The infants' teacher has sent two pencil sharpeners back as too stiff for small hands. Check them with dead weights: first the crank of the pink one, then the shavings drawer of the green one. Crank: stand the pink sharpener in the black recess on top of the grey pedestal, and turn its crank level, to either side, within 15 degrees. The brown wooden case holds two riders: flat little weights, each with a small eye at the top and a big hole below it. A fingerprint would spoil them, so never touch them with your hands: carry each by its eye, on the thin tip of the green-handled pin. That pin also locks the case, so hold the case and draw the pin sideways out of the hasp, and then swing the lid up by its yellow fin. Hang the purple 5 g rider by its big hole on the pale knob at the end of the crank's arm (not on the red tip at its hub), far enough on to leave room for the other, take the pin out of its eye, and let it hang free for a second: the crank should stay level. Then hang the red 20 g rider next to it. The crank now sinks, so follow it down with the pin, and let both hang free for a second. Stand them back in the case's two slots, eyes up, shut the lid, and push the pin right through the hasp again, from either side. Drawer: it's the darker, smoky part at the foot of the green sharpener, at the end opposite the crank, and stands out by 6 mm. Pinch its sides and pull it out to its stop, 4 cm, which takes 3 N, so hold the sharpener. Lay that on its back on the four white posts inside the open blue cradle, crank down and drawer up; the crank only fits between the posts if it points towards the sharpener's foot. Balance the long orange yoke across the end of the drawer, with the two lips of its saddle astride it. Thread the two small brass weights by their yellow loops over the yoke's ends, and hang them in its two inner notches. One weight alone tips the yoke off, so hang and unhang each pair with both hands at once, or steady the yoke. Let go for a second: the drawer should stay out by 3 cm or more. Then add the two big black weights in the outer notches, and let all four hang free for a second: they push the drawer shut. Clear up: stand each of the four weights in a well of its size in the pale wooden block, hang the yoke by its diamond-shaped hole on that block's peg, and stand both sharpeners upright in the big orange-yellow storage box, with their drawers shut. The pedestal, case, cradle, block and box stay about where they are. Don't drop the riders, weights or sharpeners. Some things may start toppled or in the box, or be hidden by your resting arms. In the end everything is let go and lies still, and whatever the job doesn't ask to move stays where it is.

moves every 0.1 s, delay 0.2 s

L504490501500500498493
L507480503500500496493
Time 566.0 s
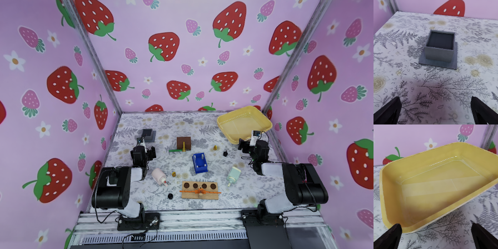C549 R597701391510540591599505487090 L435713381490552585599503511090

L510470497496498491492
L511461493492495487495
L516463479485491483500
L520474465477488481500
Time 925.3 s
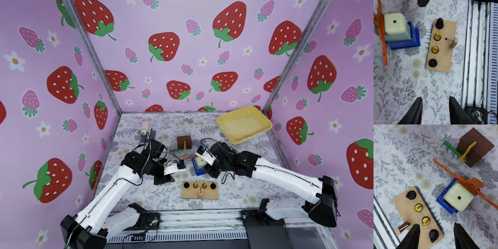C549 R521681342457581540563495577043 L481680322551586502505500400033

R500502549503540502500
R500509544504537502500
R503512533504530500500
R505511526504524500500
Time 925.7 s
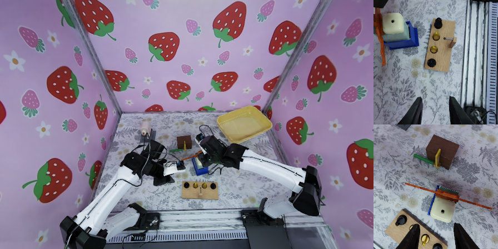C549 R519681354474582552587497549043 L481680321552586502504500400033

R504504519505516500500
R503499515505510500500
R501496513505506500500
R500496512505505500500
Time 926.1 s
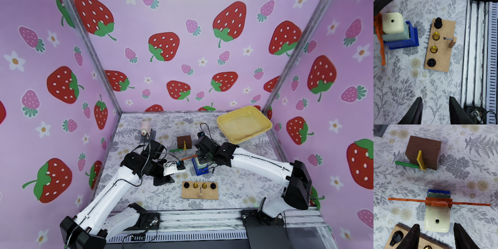C549 R521685359485582555595497531043 L481680321552586502504500400033

R500496512505504499500
R500496512505504499500
R499497510504503499500
R500499507503502500500
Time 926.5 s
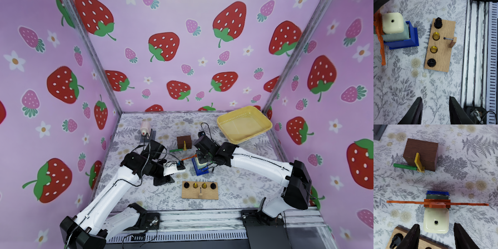C549 R521685360486581556596497528043 L481680321552586502504500400033

R501500504
hold
hold
R501502498
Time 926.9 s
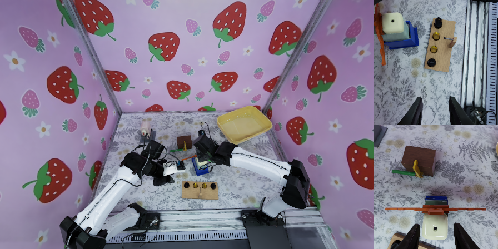C549 R521684362488579560597496526043 L481680321552586502504500400033

R501502498
R501502498
R501502498
R501502498
R501502498
R501502498
R500502498
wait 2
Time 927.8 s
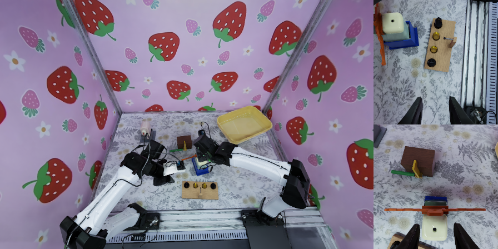C549 R521684362488579560597496526043 L481680321552586502504500400033

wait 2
R502509497498499499500
R504518496496499497500
R500523500497499498500
R495521507
R490518514500499502500
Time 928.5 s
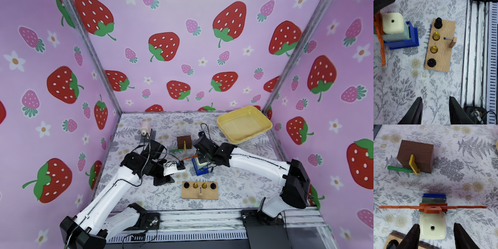C549 R522688361489581558596494526043 L481680321552586502504500400033

R488516518501499503500
R489511515501499503500
R491507512501498502500
R493504507
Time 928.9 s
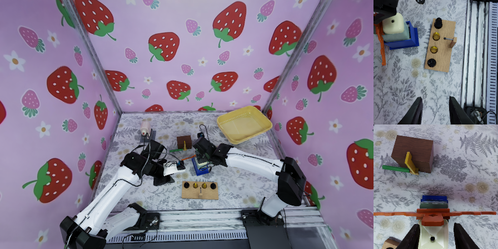C549 R521693364489581558597495525043 L481680321552586502504500400033

R495503505
R496503503500499500493
R497504503500499500493
R497504502500499500486
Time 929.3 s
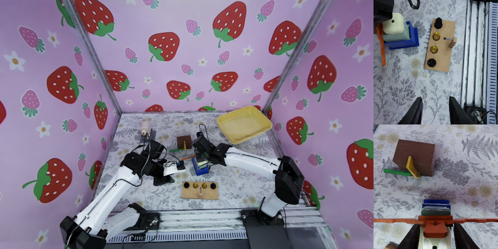C549 R520693366488580558597496526042 L481680321552586502504500400033

R497504502500499500486
R498504502500499500486
R499503501500499500486
R500503500499499500493
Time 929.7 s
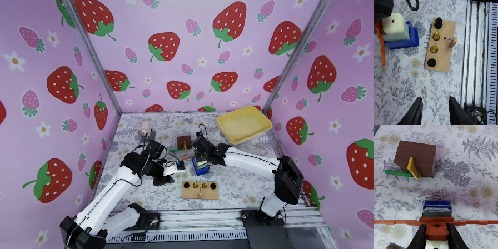C549 R519694366487580559597496526026 L481680321552586502504500400033

R500503499499500499493
R500503499499500499493
R500503499
R500503499
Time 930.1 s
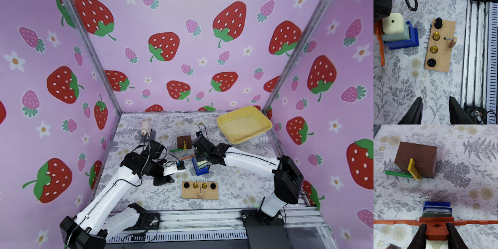C549 R519694367487580559596496526026 L481680321552586502504500400033

R500503499
R500503499
R500502499
R500502499
R500502498
R501502498
R502502498
R502502498
R502502498
R502502498
R500490500500500501490 L496500503500498500500
R497477502502500503490 L492500507500495500500
R495464493503500504490 L482500515500488500500
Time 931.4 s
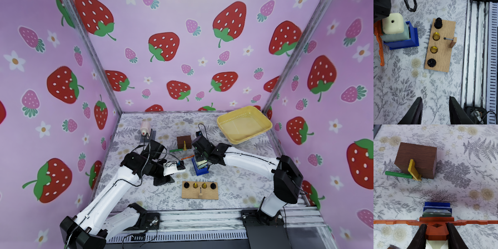C549 R519694367487580559596496526026 L481680321552586502505500400033

R492451486505500506490 L474500521500483500500
R493444473505504507490 L468500526499480500500
R495441462506509508490 L467501527499480501500
R500448447505515508490 L475501519499485500500
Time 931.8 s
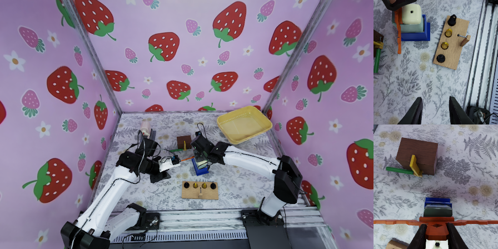C549 R518691364488582556596495527026 L474680327551585511520501402033

R505459439504520507490 L484501512499490500500
R511489436503523502490 L493500506499496500500
R516513438502525498490 L498500503
R517523454503525499490
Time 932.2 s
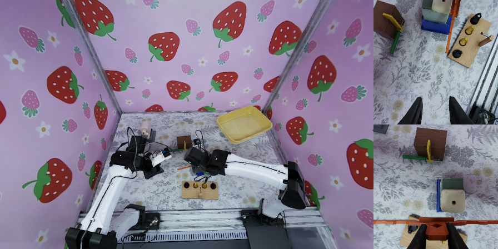C549 R515684344491583555598496521026 L466680333548586520538500407033

R516529469504523500490
R512520488506519503490
R506511500507515507490
R501502506508510508490
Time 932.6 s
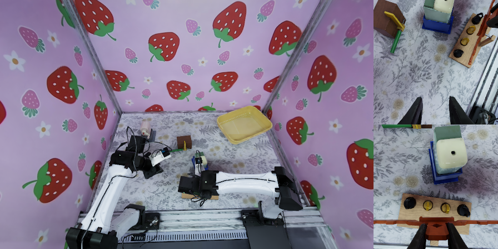C549 R518695325507585552599490504026 L466681333548586520539500408033

R497498507508506507490 L501498500
R495492508507503507490 L501497500
R494489507507501506490 L501497500
R496488507507501505490 L501498500
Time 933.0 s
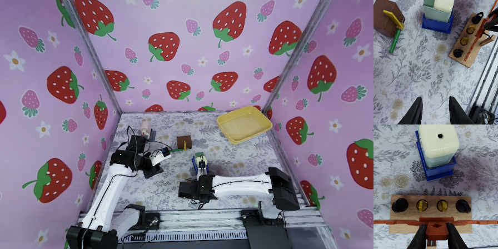C549 R520701324511585552599491494026 L466681333547586519539499408033

R496487507507501505490
R497487507507501505490
R497487507507500504490
R497488505506500504490
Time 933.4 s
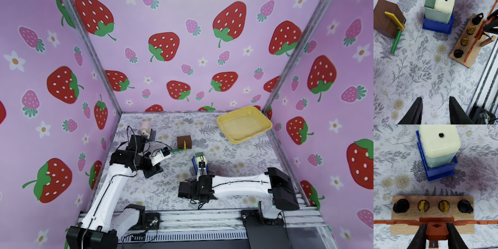C549 R520701325510584553599492494026 L466681333548586520539500408033

R498489503504500504490
R499491502502500503490
R500493501
R500497500
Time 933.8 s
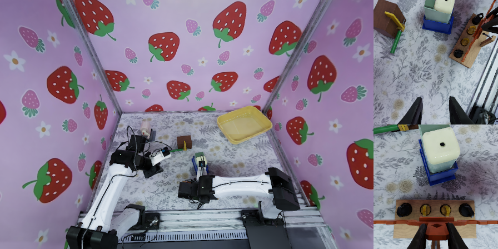C549 R519699326509582556600494493026 L466681333548586520539500408033

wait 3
R502502502498501500490
R503505505497503500490
R503509504495503500490
R502513502494502501490
R500516498492501501490
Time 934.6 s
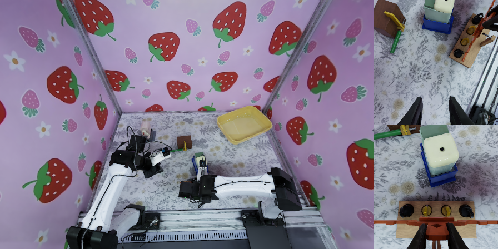C549 R519698327508582557600496492026 L466681333548586520539500408033

R499519494491499500490
R497516494492499500490
R497515494493498500490
R499513496495498499490
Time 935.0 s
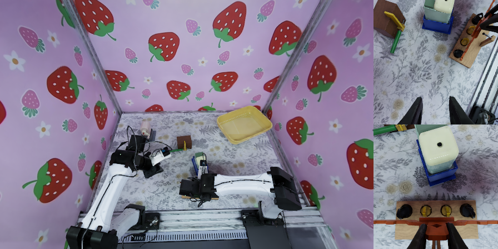C549 R519700327507584554600497491026 L466681333548586520539500408033

R500511497495499498490
R500509498496499498490
R500508498496499498490
R500508499496499498490
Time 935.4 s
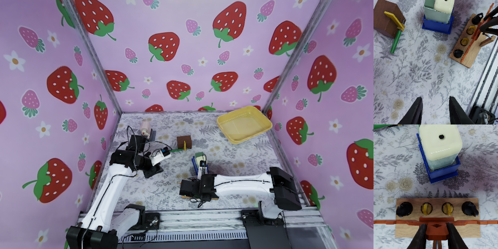C549 R519702326506585552600498491026 L466681333548586520539500408033

R500508499496499498490
R500507499497499498490
R499506499
R499504499
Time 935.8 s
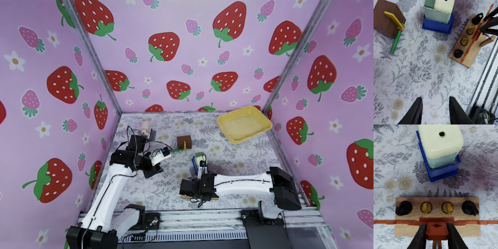C549 R519703325507586550600497492026 L466681333548586520539500408033

R499502500
hold
hold
hold
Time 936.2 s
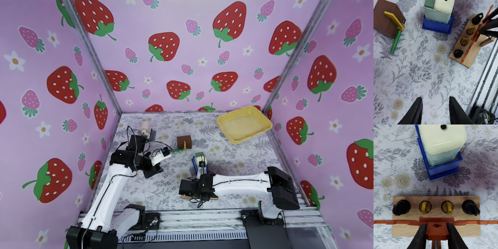C549 R519704325508587549600495493026 L466681333548586520539500408033

R499502497
R499504493
R499504493
R500503494
R501503495
R501503496
R501503496
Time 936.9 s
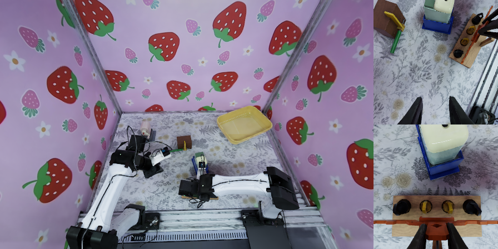C549 R519705325507587549600496493026 L466681333548586520539500408033

R501502496
R501502497
R501501498
hold
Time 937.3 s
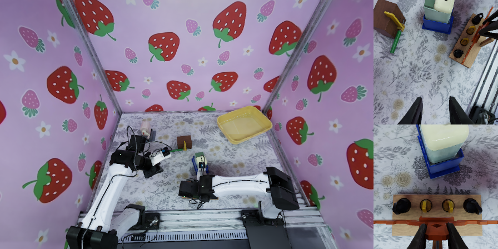C549 R519705324507587549600496493026 L466681333548586520539500408033

hold
hold
hold
R501504500
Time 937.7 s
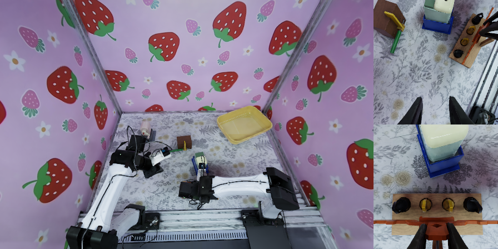C549 R519705324507587549600496492026 L466681333548586520539500408033

R501508500
R500508500
R498504500
R497500501
R497498501
R498498501
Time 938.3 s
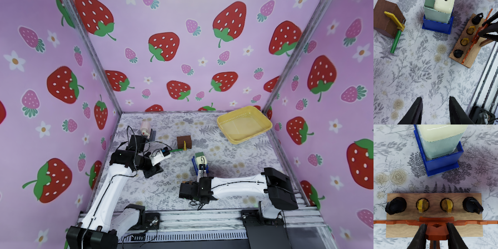C549 R520708323509587549600494492026 L466681333548586520539500408033

R498498501
R499498501
R499498501
R499498501
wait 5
R499499501
R499499501
hold
hold
hold
R499499498
R499499495
R499499496
R499499496
R500499498
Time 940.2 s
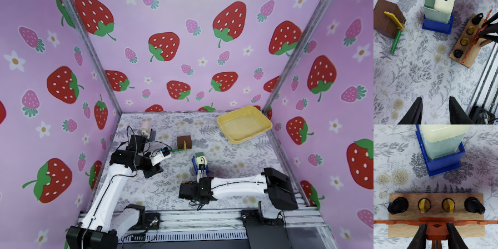C549 R519708323508587549600496492026 L466681333548586520539500408033

hold
hold
hold
R500499496
R500499494
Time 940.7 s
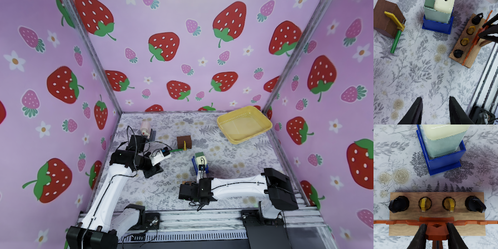C549 R519708323507587549600496492026 L466681333548586520539500408033

R500499495
R500500497
hold
hold
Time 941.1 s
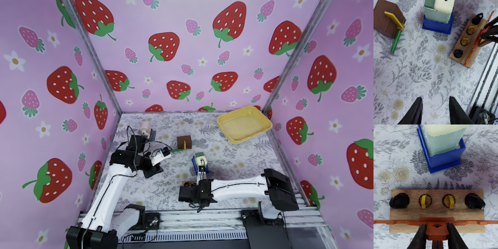C549 R519707321507587550600496493026 L466681333548586520539500408033

hold
R500501497
R500501495
R500501495
R500501497
hold
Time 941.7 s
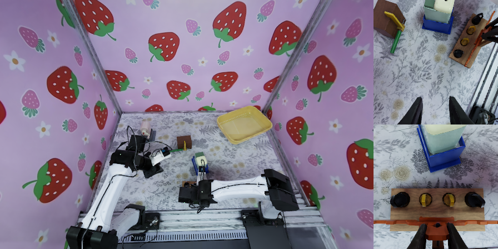C549 R518707320507587549600496492026 L466681333548586520539500408033

hold
R501502500
R501502500
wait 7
R501502497
R501504495
R501504495
R501504496
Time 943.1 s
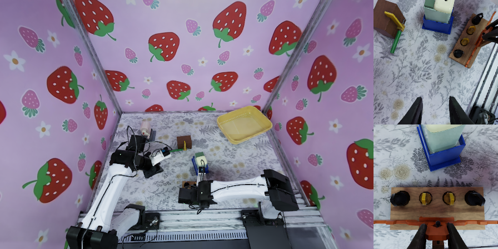C549 R518707320507587549600496492026 L466681333548586520539500408033

R502503497
R502503498
R502503498
R502503498
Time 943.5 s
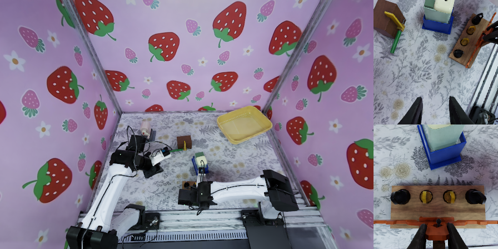C549 R518707319507587549600496492026 L466681333548586520539500408033

R502503498
R502502499
hold
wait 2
R500500500500500501519
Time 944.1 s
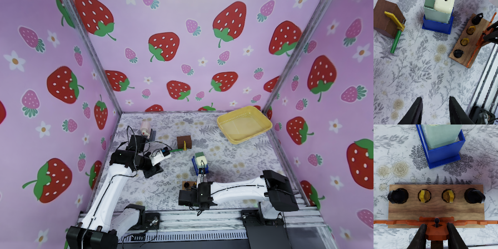C549 R519708319508587549600495492026 L466681333548586520539500408033

R500500500500500501519
R500500500500500501514
R498498500
R498498500
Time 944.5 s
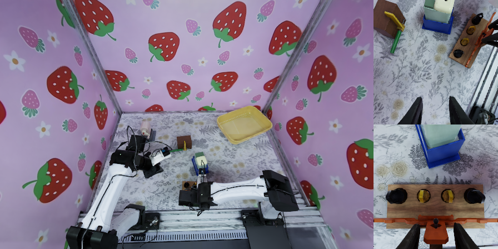C549 R519709318508587549600495492043 L466681333548586520539500408033

R499498500
R499498500
R499498500
R499498500
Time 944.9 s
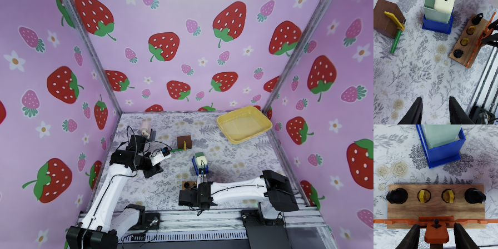C549 R519709319508587549600496492044 L466681333548586520539500408033

R499498500
R499498500
R499498500
hold
R499498500
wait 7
R495487499500500503500 L497498507501498500540
R491475498501500506500 L494496513502495500540
R493467498502499506534 L487496529502489500525
R499466498503498505534 L481496545503483500506
R513478513508497500517 L474497561503477500500
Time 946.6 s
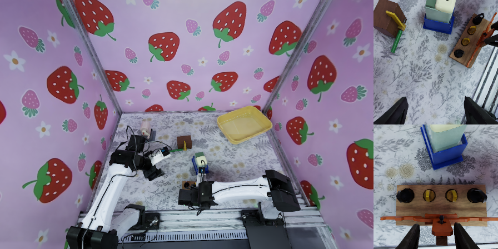C549 R516704318503587550600501492052 L465680334547586520540500409073

R523488529514496496500 L470498570504473500500
R526495550522491495500 L466498576504470501500
R523497565527486496500 L464498578505469501500
R515499570529483497500 L462498579505468501500
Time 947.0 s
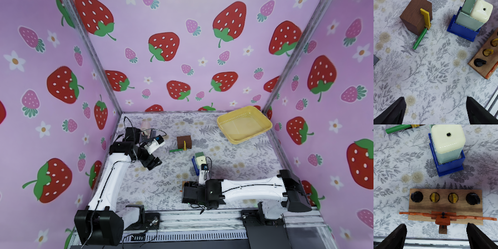C549 R518696321497583555600506496077 L459681350543585529559498419078

R504498569530481498500 L461498578505467501500
R492499551525482498500 L460499579505466501500
R485498535520483498500 L459500578505465502500
R482493520514488500500 L458503577505465502500
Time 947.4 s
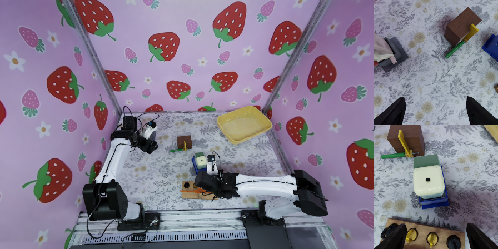C549 R528698341493569572600501509077 L450682372533585541580498440078

R487493513510493501500 L457506576505464502500
R493495509506497501500 L459509569505466501500
R498499507504499500500 L462511562505468501500
R501502506503500499500 L469511545504474502500
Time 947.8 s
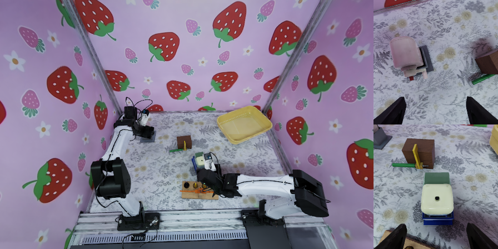C549 R524697346484561578598499521077 L441684394519585550594499466078

R502502505 L475510533503480502500
R502503504 L481506520502486502500
R502503503 L485502514503491503500
R501502502 L488500511503493503500
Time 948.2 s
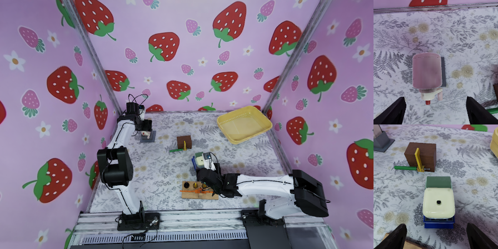C549 R523696347483559579598499522077 L435689405508584553599498487078

R501502500 L489500510503495503500
R500502499 L489500509502495503500
R500503499 L490501509502496503500
R500503499 L491501508502496503500
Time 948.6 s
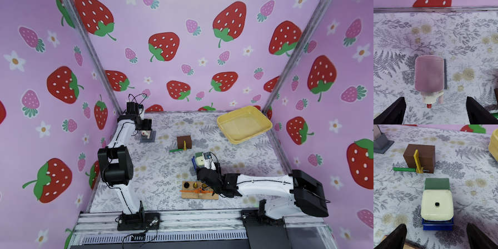C549 R524696348483558580598499522077 L434689406507584554600498490078

R500502499 L494501505501498502500
L496500503
L498499502
hold
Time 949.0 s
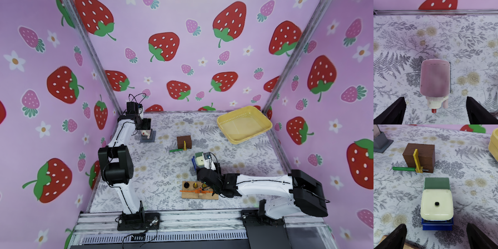C549 R524697348484558580598498521077 L432689408503583555600501493078

hold
L502501499
L502501499
hold
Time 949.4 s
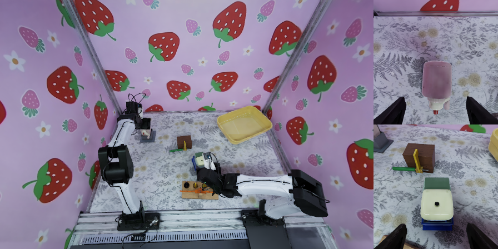C549 R524697348484558580598498521077 L432689409502583556600501494078

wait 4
R499507503499500498500 L502511497498501499500
R497514506498500496500 L503520494496501499500
R492512513499499498500 L502529497496501499500
R487504521500499502500 L502536501496502499500
R485500524501498505500 L501538507497502499500
R483502524501497506500 L501537511
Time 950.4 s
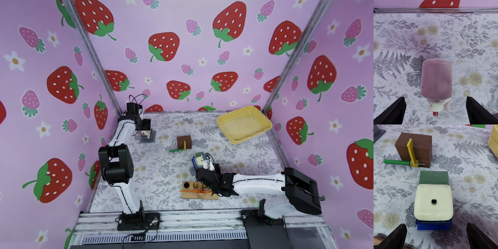C549 R525702350488561579598493520077 L432693409503584554600501494078

R485510518501496504500 L501526515501502500500
R488516512500496503500 L501517517503502500500
R489511508501496504500 L501508515504502500500
R491505506502497506500 L501501513505502500500
